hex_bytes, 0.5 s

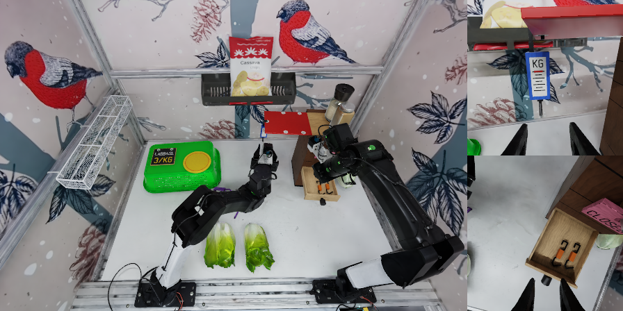R 298 617 451, -4 90 43, 92 -14 37, 27. L 120 640 596, 12 -12 99, 99 4 -12, 42. Camera 884, -1 75 66, 100 1 0

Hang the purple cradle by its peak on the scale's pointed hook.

800800800800800800B706CA6405665F16D98DD896
